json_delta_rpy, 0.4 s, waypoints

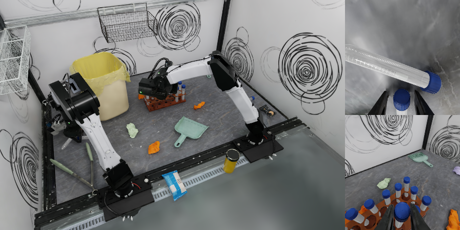R 391 -56 164, 77 -57 -30, -60 -80 -2, 20. L 339 431 16, 0 1 -100, 94 -33 0, 35. Camera -439 297 792, 66 -29 -69, -40 -92 0

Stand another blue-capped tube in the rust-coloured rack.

{"right": {"position": {"x": -0.6, "y": -1.8, "z": -6.4}, "rotation": {"roll": -0.4, "pitch": 1.5, "yaw": -0.1}, "grip": 0.07}, "left": {"position": {"x": 3.0, "y": 1.5, "z": -0.4}, "rotation": {"roll": 0.0, "pitch": -0.1, "yaw": 0.0}, "grip": 0.33}}
